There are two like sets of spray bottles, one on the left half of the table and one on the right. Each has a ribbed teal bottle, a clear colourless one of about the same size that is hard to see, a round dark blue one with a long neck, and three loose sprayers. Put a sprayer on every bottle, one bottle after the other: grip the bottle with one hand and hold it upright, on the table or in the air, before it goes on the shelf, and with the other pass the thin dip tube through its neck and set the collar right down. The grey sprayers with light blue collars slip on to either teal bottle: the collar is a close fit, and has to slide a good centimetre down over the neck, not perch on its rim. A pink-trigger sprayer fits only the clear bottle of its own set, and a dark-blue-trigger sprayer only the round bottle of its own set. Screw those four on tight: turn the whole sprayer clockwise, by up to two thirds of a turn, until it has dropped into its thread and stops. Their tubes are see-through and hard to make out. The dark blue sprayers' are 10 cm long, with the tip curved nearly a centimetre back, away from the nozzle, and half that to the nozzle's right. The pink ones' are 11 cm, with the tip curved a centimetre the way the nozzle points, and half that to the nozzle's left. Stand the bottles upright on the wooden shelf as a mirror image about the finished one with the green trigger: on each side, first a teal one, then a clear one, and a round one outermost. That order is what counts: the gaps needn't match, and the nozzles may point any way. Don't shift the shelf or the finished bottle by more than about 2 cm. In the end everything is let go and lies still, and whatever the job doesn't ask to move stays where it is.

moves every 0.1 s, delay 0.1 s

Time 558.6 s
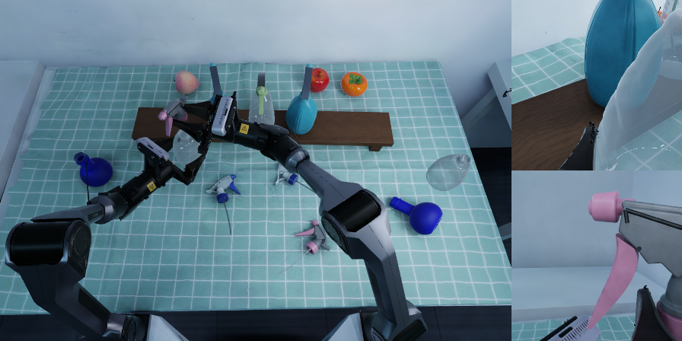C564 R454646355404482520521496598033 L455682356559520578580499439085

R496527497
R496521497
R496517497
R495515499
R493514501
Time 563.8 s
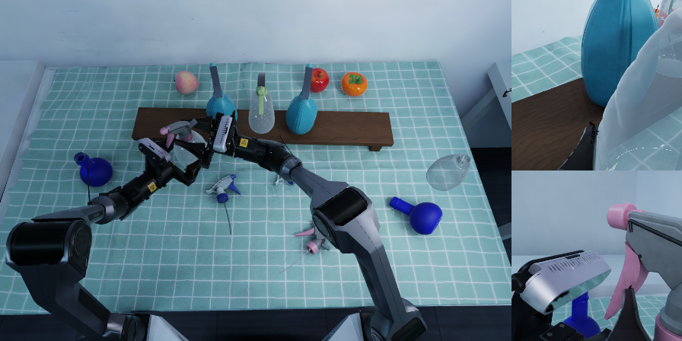C564 R453661354403483519520497598049 L456683355560520577579500439085

R534496492
R537484490502502499523
R535474490503503498523
R528474490503502498512
R525471493505504497500
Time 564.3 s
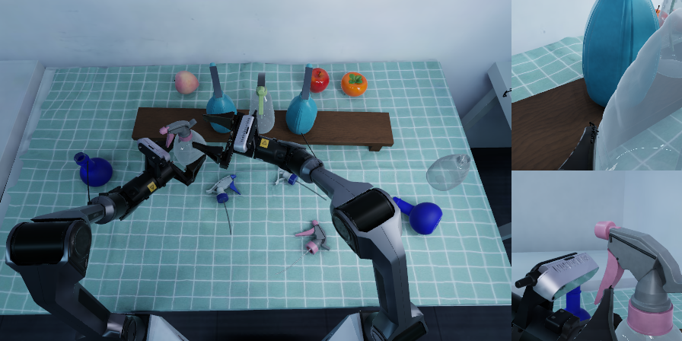C564 R466656352404485524525497597071 L456683356560520578579499439085

R524471497506507496500
R523472500507508496500
R525472505509511495500 L507499498500501500490
R527473508510514493500 L514497497500502500490
R523480508508513494500 L514497497
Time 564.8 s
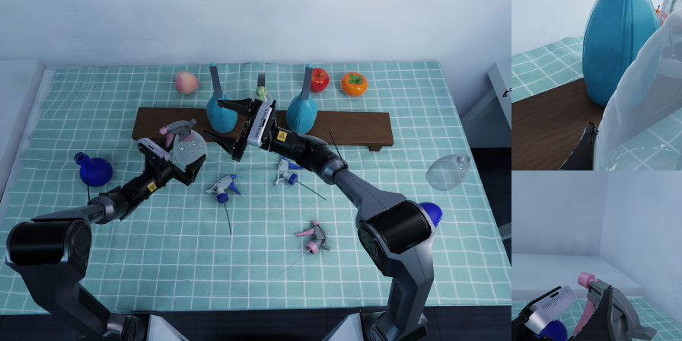C564 R476641352406486532534486593071 L456683355560520577579500439085

R524480511509514493500 L525496496501504501490
R527480513509516493500 L534496496501505501490
R521486511507513494500 L528498497501503501490
R523486512507514494500 L531498498501503502490
R526486513508515493500 L534498500501504502490
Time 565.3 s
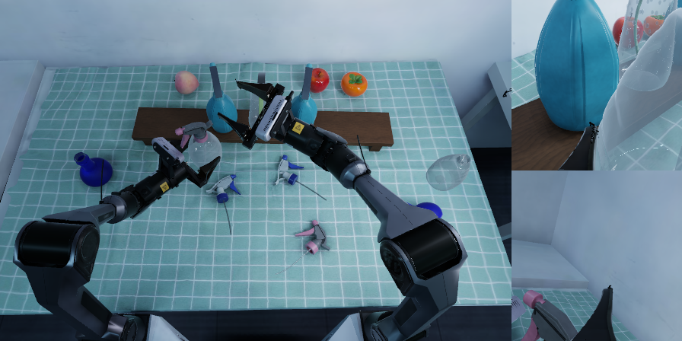C564 R485631356413488548549471582071 L467681354565519573575500434085

R522490511506513493500 L529499500501503502490
R525488511506514493500 L533501500501503502490
R528487512507515492500 L536504500500503502490
R523491510506513493500 L531506501500503502490
R526490510506514491500 L533507500499503502490
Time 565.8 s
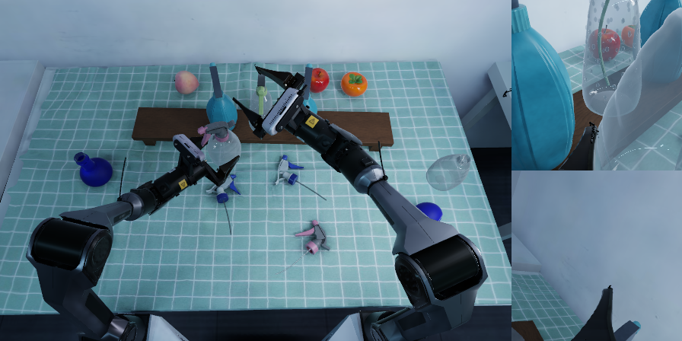C564 R495625360422490562560458568071 L480678354570517570570503429085

R529490510505516490500 L536507499499504502490
R525493509504513492500 L531507499499503502490
R528493509504514491500 L533507498499503502490
R532493509504515490500 L537508498499503502490
R527496507503513491500 L531508498499502502490
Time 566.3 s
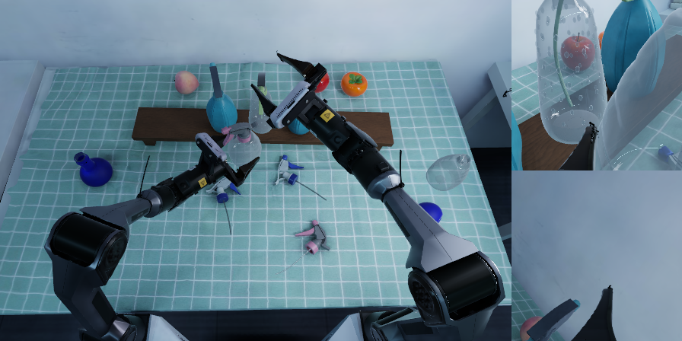C564 R506619364434492575566446552071 L494678353574516566566504425085

R529495506503514490500 L533509496499503502490
R532496506502515488500 L536509495499503502490
R527498505501512490500 L530509496499502502490
R530498504501513489500 L533510493499503502490
R533498503500514488500 L536510492499503502490
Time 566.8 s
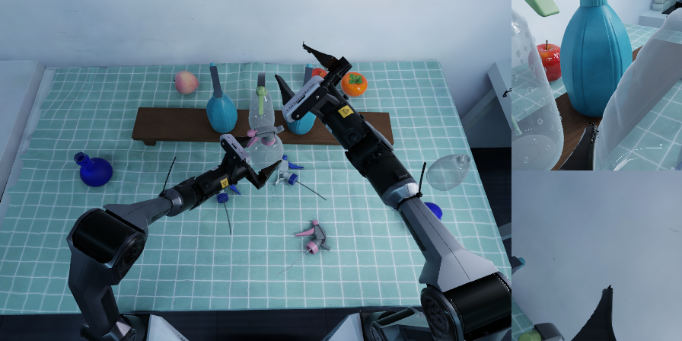C564 R518616366448497586566435537071 L507679352577516562562505421085

R528499502500512489500 L530510493499503501490
R531500500499512488500 L533510491498503501490
R534501499498513486500 L536510490498503501490
R529502499498511488500 L530509491499502502490
R530505497497511486500 L532510488499503502490
